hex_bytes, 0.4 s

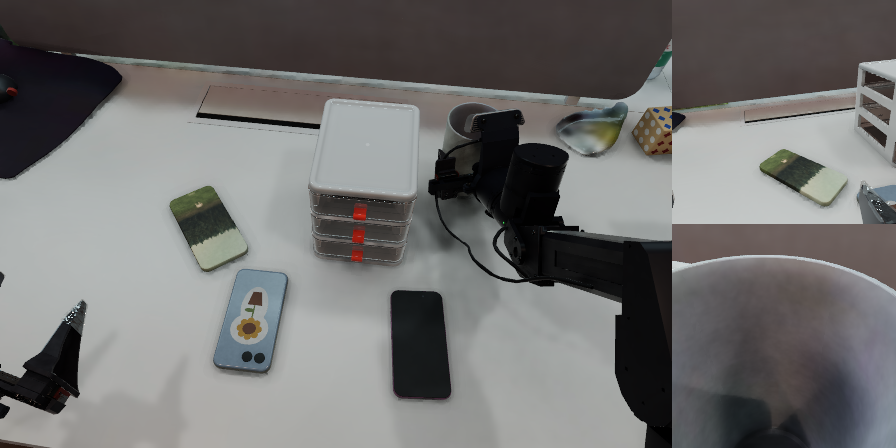R 202 536 528, -19 29 94, 98 0 20, 79. L -294 423 216, 32 -3 95, 95 4 -32, 87. Camera 601, 0 81 59, 100 0 0

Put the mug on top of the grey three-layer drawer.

8417FE7EC80080080067B800800800800800800017
